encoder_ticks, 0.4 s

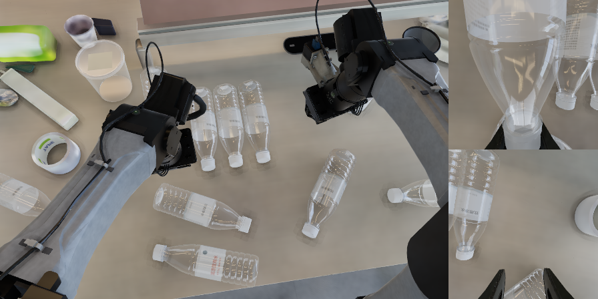R joints -2 106 90 -57 -4 -16, 415 -232 135, 30 6 -95, 25 -97 2, 41. L joints -26 104 81 -53 -8 -29, 362 84 102, 27 2 -96, 8 -100 0, 29. Camera 101 10 700, 40 -6 -91, -14 -99 0
2024,3252,3073,1397,2003,1862,41,1758,3232,2971,1440,1959,1720,29

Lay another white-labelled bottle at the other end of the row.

1861,3575,3577,1140,1941,1532,40,1757,3236,2910,1495,1976,1773,15
